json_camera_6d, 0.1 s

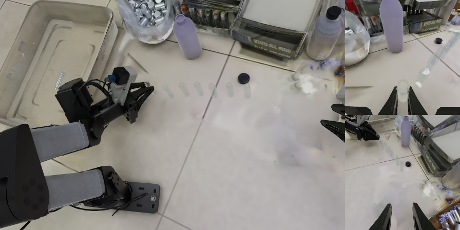R 287 3 509, -50 -32 81, 63 -77 9, 33. L -64 -70 741, 78 -49 38, 62 67 -41, 16. Camera 696, -26 -31 -91
{"right": {"position": [0.287, 0.003, 0.509], "rotation": [-0.591, -0.554, -0.586, 0.632, -0.770, 0.089], "gripper": 0.033}, "left": {"position": [-0.064, -0.070, 0.741], "rotation": [0.055, -0.552, -0.832, 0.619, 0.672, -0.406], "gripper": 0.016}}

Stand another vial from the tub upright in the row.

{"right": {"position": [0.287, 0.003, 0.509], "rotation": [-0.591, -0.554, -0.586, 0.632, -0.770, 0.091], "gripper": 0.033}, "left": {"position": [-0.058, -0.063, 0.751], "rotation": [0.039, -0.549, -0.835, 0.597, 0.683, -0.421], "gripper": 0.001}}
